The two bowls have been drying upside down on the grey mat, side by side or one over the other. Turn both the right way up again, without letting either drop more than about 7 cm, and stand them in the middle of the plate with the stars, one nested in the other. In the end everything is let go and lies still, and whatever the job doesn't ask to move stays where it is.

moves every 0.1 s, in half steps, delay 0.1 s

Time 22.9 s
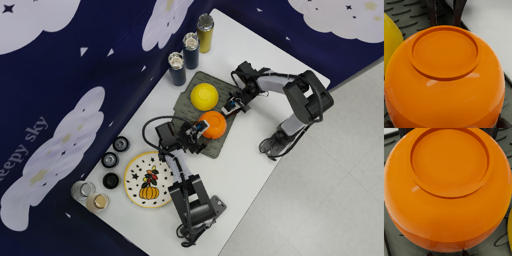C580 R531789310438559448437502578020 L512787294563561548563496422081

R493492490484494515500 L551452526494512523500
R490490493486494517500 L552456524494512523490
R490490496487494516500 L554460526491512523490
R487488499487494516500 L555464527491510523504
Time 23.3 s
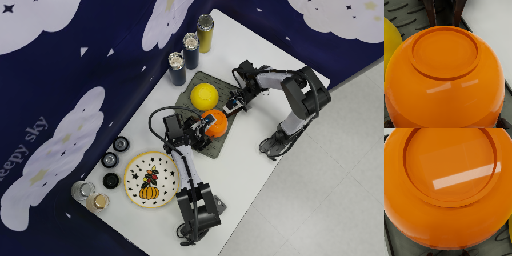C580 R532790310438557446436503577020 L514782296552576540562498422081

R490488501486496517500 L558468527490510524500
R492490503487496518500 L561472527487510524500
R493490504489496520517 L562476529487510524500
R494490506490498518517 L561482530486508523500
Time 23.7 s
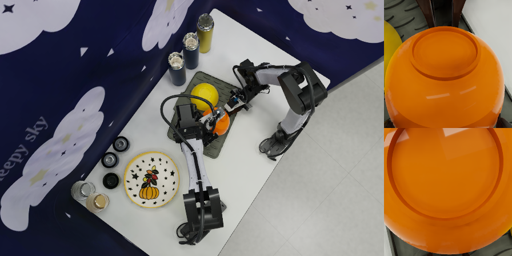C580 R534790310438553442435507576029 L517777298536588529561502421081

R491490511496498518521 L562484534486508517500
R487490518500498517514 L561488538487506513500
R483492523503500517507 L556494534494506503500
R480492528506500517505 L556498537501506493500
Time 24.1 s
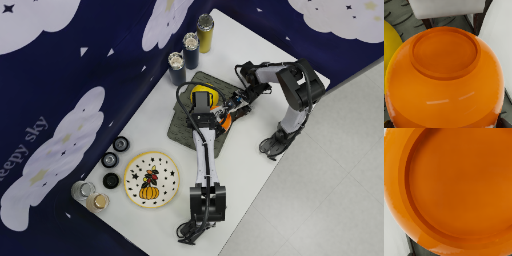C580 R536789309438549439434509575049 L519772300521596519560503420081

R480492528504502516505 L556500537504506487500
R480492531504502516500 L556500540506506486500
R479492532506502514500 L554504537506506486500
R479492532506502514500 L548510537504506487500
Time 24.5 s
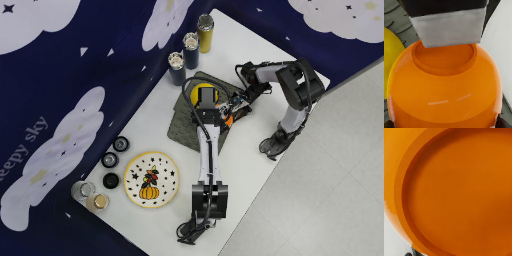C580 R536789308438549439434509574053 L522770302521596519559503419079

R480494534506502514500 L547512538504504487500
R481494535506502514500 L548514540504504487500
R481494535506502514500 L547516538503504489500
R481494532507502513500 L542520534503504489500
